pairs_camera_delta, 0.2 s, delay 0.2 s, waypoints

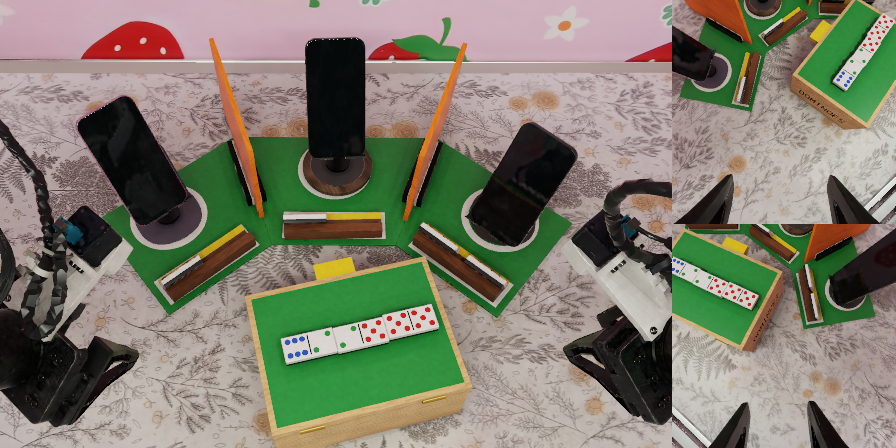R 219 97 580, -36 7 93, 77 -54 35, 44. L -203 95 582, 37 6 93, 77 54 -34, 68. Camera 759, 0 -53 -85

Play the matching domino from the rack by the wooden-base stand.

R: position x=-1 y=-2 z=+0 rotation rx=+0.7 ry=-0.4 rz=-0.7 grip=+1 | L: position x=+0 y=+1 z=+0 rotation rx=+0.1 ry=+0.4 rz=+0.2 grip=+1
